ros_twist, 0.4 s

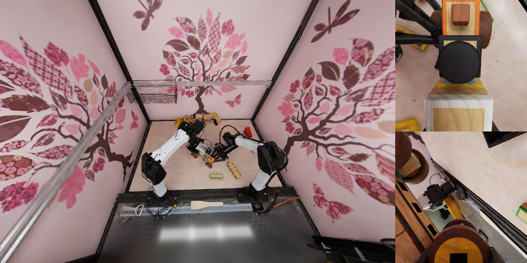R 215 -54 138, -38 82 -42, -25 -53 -81, 51. L 240 49 208, -4 -32 -95, -78 60 -17, 31. Camera -140 80 871, 64 -3 -77, -4 -100 0

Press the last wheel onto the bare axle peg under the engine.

right_twist: {linear: {x: -0.003, y: 0.001, z: 0.000}, angular: {x: 0.00, y: 0.00, z: 0.00}}
right_gripper: {position: 0.010}
left_twist: {linear: {x: 0.007, y: 0.004, z: -0.001}, angular: {x: -0.02, y: -0.02, z: 0.03}}
left_gripper: {position: 0.000}
